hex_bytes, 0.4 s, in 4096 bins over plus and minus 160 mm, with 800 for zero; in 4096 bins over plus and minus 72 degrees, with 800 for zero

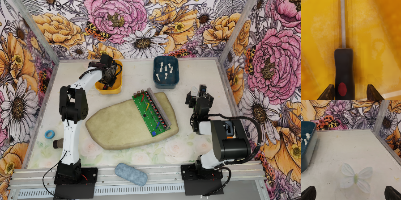R 282 813 515, 20 29 94, 98 -7 -19, 92. L -251 886 647, -4 93 36, 92 18 -36, 41. Camera 919, 1 86 50, 100 -1 0

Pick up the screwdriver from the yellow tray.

8008008008008008000007FB80288D8007FE8048E8
